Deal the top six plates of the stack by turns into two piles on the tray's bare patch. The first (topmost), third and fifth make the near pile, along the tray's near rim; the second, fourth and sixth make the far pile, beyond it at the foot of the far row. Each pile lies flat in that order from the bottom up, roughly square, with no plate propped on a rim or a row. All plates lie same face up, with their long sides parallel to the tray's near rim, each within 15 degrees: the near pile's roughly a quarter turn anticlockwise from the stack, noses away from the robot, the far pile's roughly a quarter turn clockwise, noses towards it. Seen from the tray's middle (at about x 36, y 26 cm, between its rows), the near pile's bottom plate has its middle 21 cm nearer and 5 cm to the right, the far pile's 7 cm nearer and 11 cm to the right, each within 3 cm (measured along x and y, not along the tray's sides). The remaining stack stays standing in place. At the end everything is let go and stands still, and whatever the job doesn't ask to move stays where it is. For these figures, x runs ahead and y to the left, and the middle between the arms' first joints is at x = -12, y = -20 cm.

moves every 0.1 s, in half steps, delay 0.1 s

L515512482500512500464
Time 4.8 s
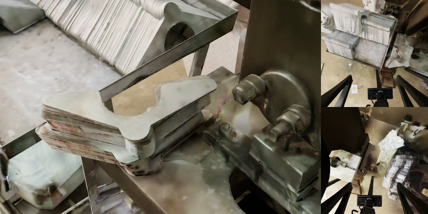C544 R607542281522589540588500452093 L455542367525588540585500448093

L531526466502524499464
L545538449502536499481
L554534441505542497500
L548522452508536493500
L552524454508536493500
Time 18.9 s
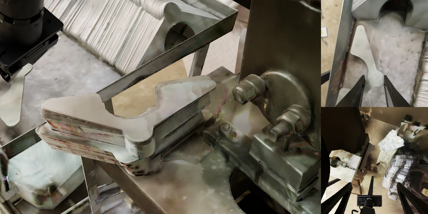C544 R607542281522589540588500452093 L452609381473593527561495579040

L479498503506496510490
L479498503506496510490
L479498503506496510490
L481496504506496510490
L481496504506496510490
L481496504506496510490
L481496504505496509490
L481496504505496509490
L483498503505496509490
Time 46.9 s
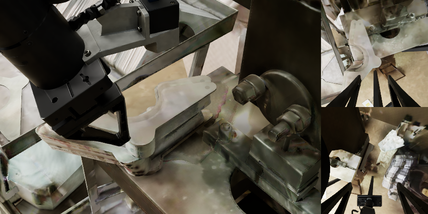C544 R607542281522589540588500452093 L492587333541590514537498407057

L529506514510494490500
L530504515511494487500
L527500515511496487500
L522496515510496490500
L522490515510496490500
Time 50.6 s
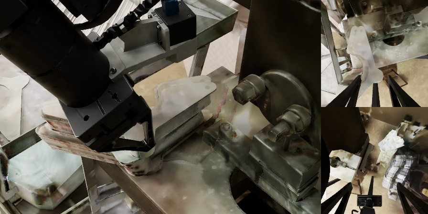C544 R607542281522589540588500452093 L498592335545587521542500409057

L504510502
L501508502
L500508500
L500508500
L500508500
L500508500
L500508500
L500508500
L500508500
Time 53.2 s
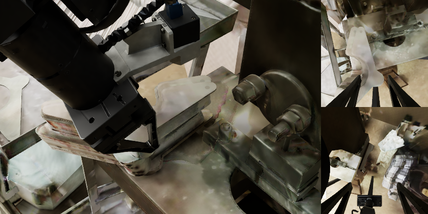C544 R607542281522589540588500452093 L499593336545587522543501410054

L498504497498498501484
L497504495498500501484
L497504495498500501484
L497504495497500502484
L498504492497500502492
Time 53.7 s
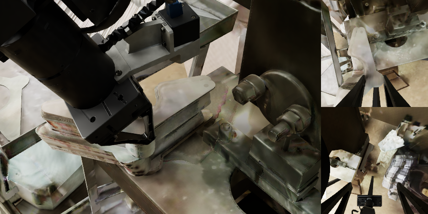C544 R607542281522589540588500452093 L499593337545586523544502410039

L498504492497500502492
L498504492497500502492
L496504493
L496504493
L498504492
L498504492
L496504493
L496504493
L496504493
L498504492
L496504493
L496504493
L496504493
L496504493
L496504493
L497504495
L497502495
L497504495
L497504495
L495484496497498502490
L493466500497494502490
L483452510496478500490
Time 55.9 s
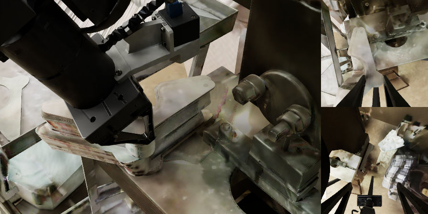C544 R607542281522589540588500452093 L499592337544587523544501410039

L474440524499466498490
L469440538501454495490
L467442547505448493490
L467446558510442490490
L471448563512440489490
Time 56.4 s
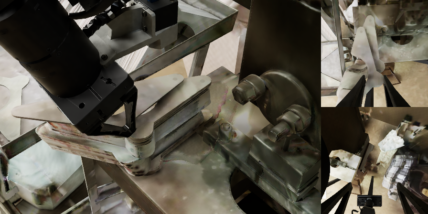C544 R607542281522589540588500452093 L492590337534591524561498421039

L472448564513440486490
L474448568514440485490
L473450569517440486490
L473452569517440486490
L471456570515440487490
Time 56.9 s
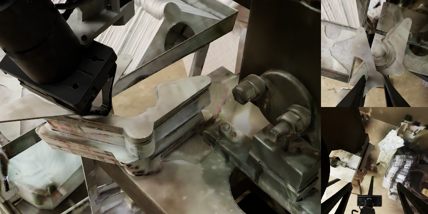C544 R607542281522589540588500452093 L485590344522592533584499446039

L469458571516440488490
L468462569516440491490
L467468567516440491490
L465470568516440491490
L464470569517440493490
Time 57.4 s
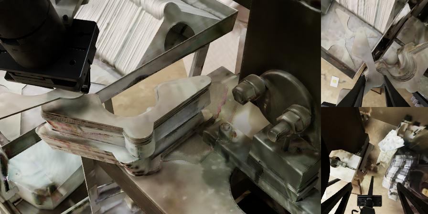C544 R607542281522589540588500452093 L477590352510592539598498479039

L464470569515442494490
L464470569515442494490
L461472569516442496490
L460474567516442496490
L457476566517442497490
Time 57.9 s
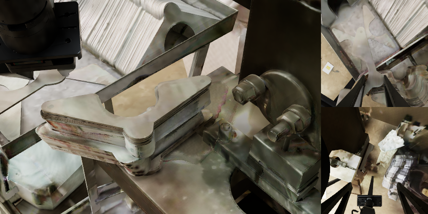C544 R607542281522589540588500452093 L469592360496592539599499514039

L457476566515442498490
L455478567515442498490
L454480565515442498490
L452484565514442501490
L452486565514444501490
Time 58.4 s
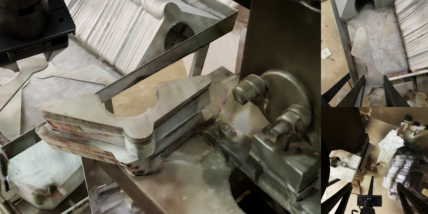C544 R607542281522589540588500452093 L462595369483592535588499547039

L450494566514444501490
L445502564513444502490
L450516558514452504490
L459522553514460504490
L471518546515472503490
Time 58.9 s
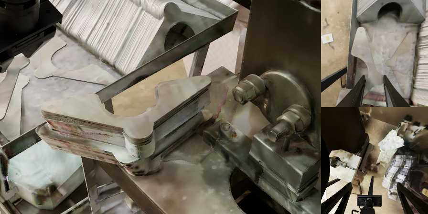C544 R607542281522589540588500452093 L452603377471593524566501575039

L478516542515480503490
L482512538516486504490
L483514531515490505490
L483510526513494506490
L483500526513494506490
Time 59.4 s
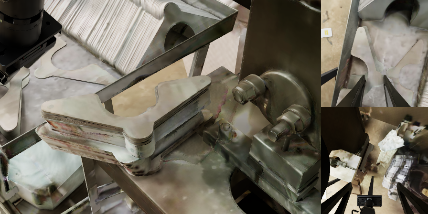C544 R607542281522589540588500452093 L451609379470593523560499580039

L484496528513496506490
L484498528513496506490
L482502524511496507490
L482504522510496506490
L483500523510498506490
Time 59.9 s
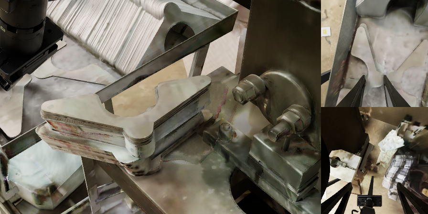C544 R607542281522589540588500452093 L451612380470592524559498581039

L483492523510498506490
L486488524510498506490
L485486522510498506490
L484486521508498507490
L484486521508498507490
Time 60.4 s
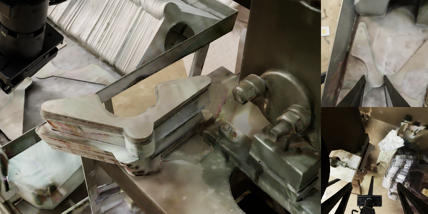C544 R607542281522589540588500452093 L451613380470592524558498581039

L483486519508498507490
L483484519508498507490
L483484519508498507490
L483484519508498507490
L483484519508498507490
L483484519508498507490
L488486519508500507490
L493486516507500505490
L500488512505502501490
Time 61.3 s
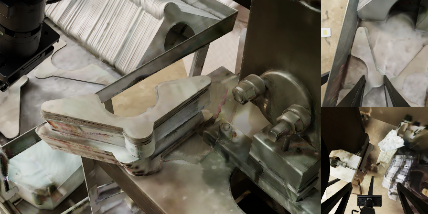C544 R607542281522589540588500452093 L449613381468591525557498582039

L502490511
L502490511
L501490509
L502490508
L502490508
L502490508
L502490508
L502490508
L502490508
L502490508
L502492508
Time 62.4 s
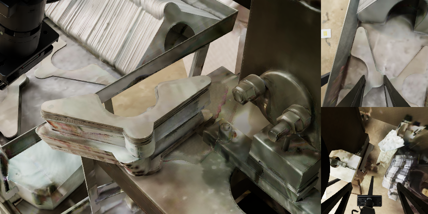C544 R607542281522589540588500452093 L449613382467591526558498582039

L504498507
L504506507
L503510505
L501516502
L499516498
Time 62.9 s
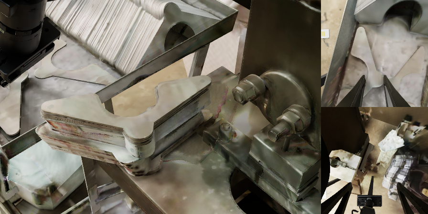C544 R607542281522589540588500452093 L449612383468590528558495581039

L497516495
L495516491495500503514
L494516490495500503507
L496516489494500501500
L496518489494500501500
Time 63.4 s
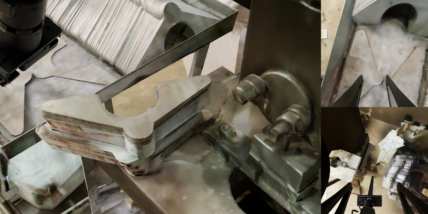C544 R607542281522589540588500452093 L450612384468590530558494581047

L498518488494500501500
L498518488494500501500
L497518486494500501500
L500490484494504501500
L502464483494506501500
L513432474494520501512
L524404470497532499512
L536404463500544500507
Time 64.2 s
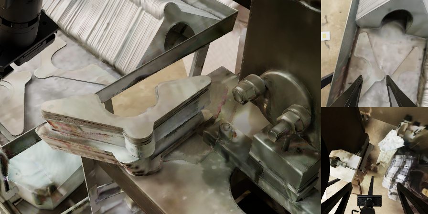C544 R607542281522589540588500452093 L449607383468590530562495579054

L540422454497552502500
L540446449493556504500
L540462449493558504500
L541472447492558502500
L543478446492560502500
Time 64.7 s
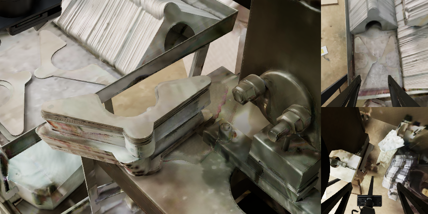C544 R607542281522589540588500452093 L457591378478588543583493556057

L543482446492560502500
L546486448492560502500
L546488448491560501500
L546492448493560500500
L545494446493562500500
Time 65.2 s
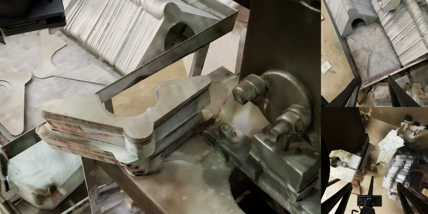C544 R607542281522589540588500452093 L464584369493587549598497521057

L547494445493562500500
L549494449495562499500
L549498449495562499500
L548500447496562500500
L551500448496562498500
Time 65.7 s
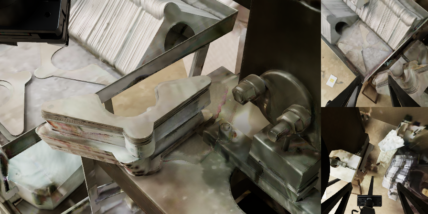C544 R607542281522589540588500452093 L470582362506587549599499489057

L554498449496562498500
L554498446496562498500
L558498444497564495500
L558500441497564495500
L559502438497564495500
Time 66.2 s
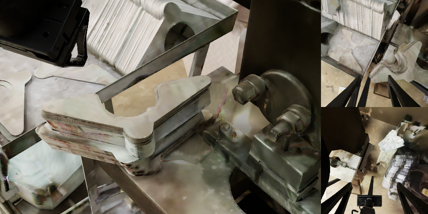C544 R607542281522589540588500452093 L478580352522587543588502452057

L564500435497564495500
L569506428497562495500
L570510425498556492500
L557510439498544492500
L552516454495534491500
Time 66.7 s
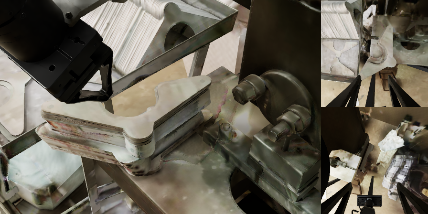C544 R607542281522589540588500452093 L486581342532588535568504427057

L551516464495526491500
L551522464495524491500
L546524467495522491500
L535518473493516492500
L533514481495512491500
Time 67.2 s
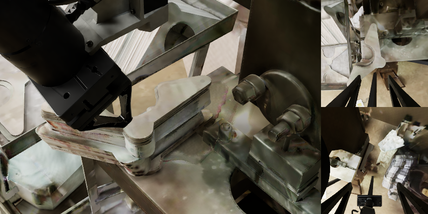C544 R607542281522589540588500452093 L491584337537588531558505418057

L532516484493510492500
L530520485493510492500
L530522485493510492500
L529522483493510492500
L529520483493510492500
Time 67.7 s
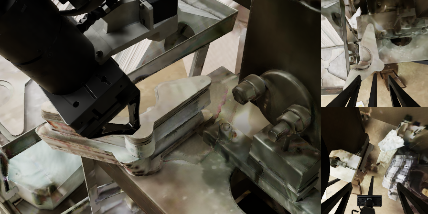C544 R607542281522589540588500452093 L493587337538588531556505417057

L528514484493508492500
L525510483493508492500
L522506483493508492500
L520506482493508492500
L520508482492508493500
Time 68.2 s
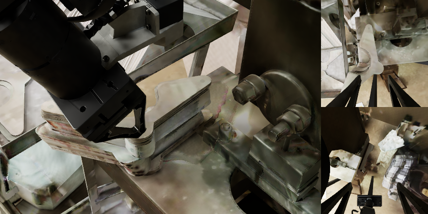C544 R607542281522589540588500452093 L495588337538587531555505417057

L518508483492508493500
L518508483493506495500
L518508483493506495500
L518508483493506495500
L518506483492506493500
L518506483493506492500
L518506483493506492500
L518506483493506492500
L517506481492506493500
L517504481492506493500
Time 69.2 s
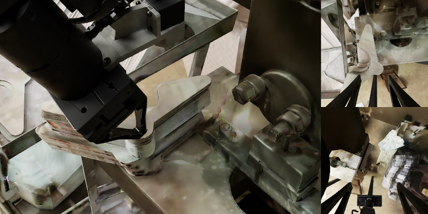C544 R607542281522589540588500452093 L495588337539587530555505416057

L514504485494506494500
L513504486494504494500
L514504488494504494500
L512504489495504496500
L512502489495504496500
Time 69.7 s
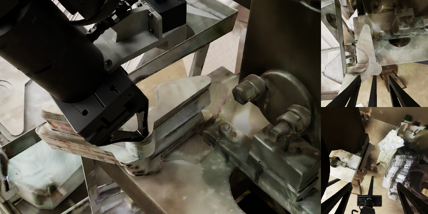C544 R607542281522589540588500452093 L496589336539587529554504416057

L512502489495504496500
L512502489495504496500
L512502489495504496500
L512502489495504496500
L512502489495504496500
L508502491495502496500
L506504494
L502504496
L501504497
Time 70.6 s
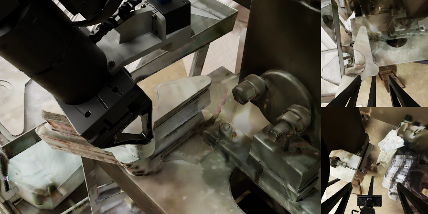C544 R607542281522589540588500452093 L497588335541587528553502415057

L501504497
hold
L502506508498496501500
L503508517498492501500
L503508517497492499500
L504506516499494498500
L506506515500494496500
L508512514
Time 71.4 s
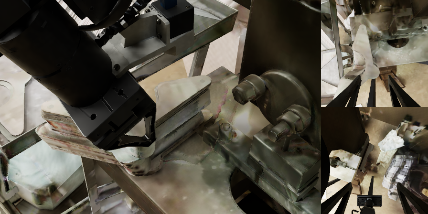C544 R607542281522589540588500452093 L498590336541587527553502415057

L507516512
L507518512
L507516512
L504512511
L501506509
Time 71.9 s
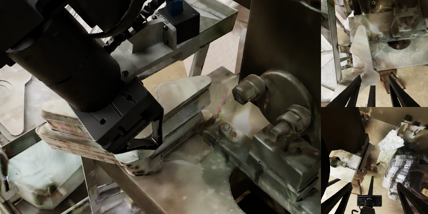C544 R607542281522589540588500452093 L500593337541587527553501415057

L498506508
L497504506
L497504506
L496504505
L496504505
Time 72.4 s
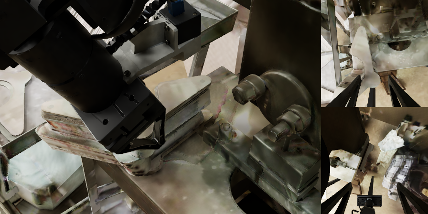C544 R607542281522589540588500452093 L500593338542587528554501416057

L496504505
L496504505
L496504505
L496504505
L498502504
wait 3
L501500502500500500492
L501500502500500500492
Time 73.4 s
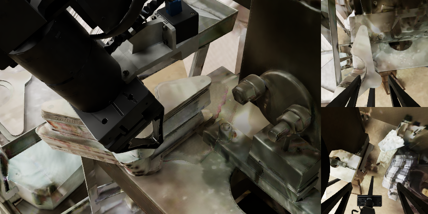C544 R607542281522589540588500452093 L499594338541587528555501416056

L501500502500500500484
L500500500500500500484
L501500497500500500484
L501500497500500500484
L501500497500500500492
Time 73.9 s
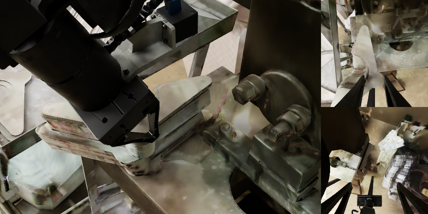C544 R607542281522589540588500452093 L499594338541587528555501417041

L501500497500502500492
L501500497500502500492
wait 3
L498482501
L496464505500504500490
L483446519500516500490
L474430536501526497490
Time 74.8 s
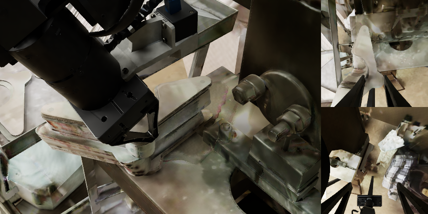C544 R607542281522589540588500452093 L499593338540588525554499416041

L462436554504540495490
L458446556503552494490
L456466553503562494490
L459474549503570494490
L463484549503574494490
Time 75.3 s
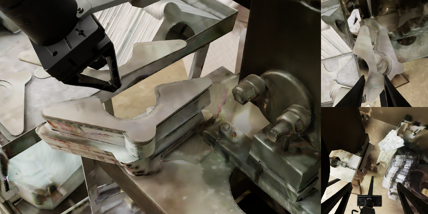C544 R607542281522589540588500452093 L488587352545588518540498408041

L463484549502574492490
L480482525503560489490
L479480524503558489490
L474482527503560489490
L480482525501548490490
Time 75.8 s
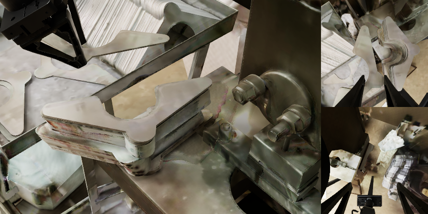C544 R607542281522589540588500452093 L480587363549587502509497400041

L471488533501548490490
L466490529498552489490
L476486523498546488490
L468496528498544489490
L466498522494548490490
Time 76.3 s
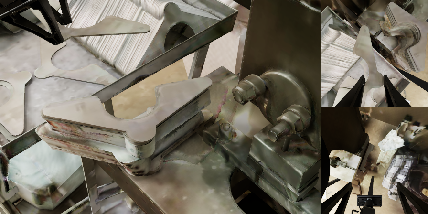C544 R607542281522589540588500452093 L471589376549587491484500401041

L474496519494544490490
L470512520494540490490
L468524512492538491490
L474522508492534491490
L478534506492526493490
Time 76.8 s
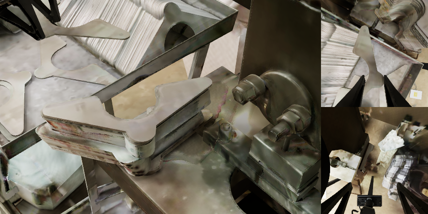C544 R607542281522589540588500452093 L465595384548586481463500407041

L484536496492522493490
L489532493493516495490
L492530493494512497490
L494524497496508498490
L495522496496506498490
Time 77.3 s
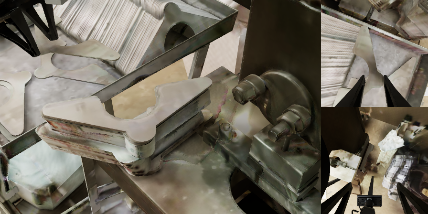C544 R607542281522589540588500452093 L462604386547584475454500411041

L495522491494504497490
L495516487492504498490
L496514484490502499490
L496514484490502499490
L496516481490502499490
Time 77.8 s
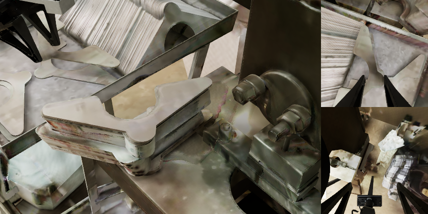C544 R607542281522589540588500452093 L462607388548585476452502412041

L496518481490502499490
L496516481490500499490
L495508482490500499490
L495502482490500499490
L495500482490500499490
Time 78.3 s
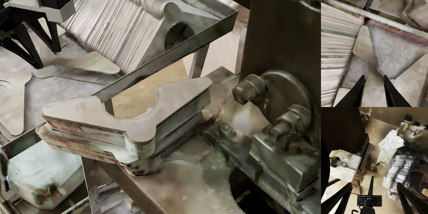C544 R607542281522589540588500452093 L462610388547585476452502412041

L496500481490500499490
L498500480490502499490
L498498480488502500490
L496498481488502500490
L498498480488500500490
L498496480490500499490
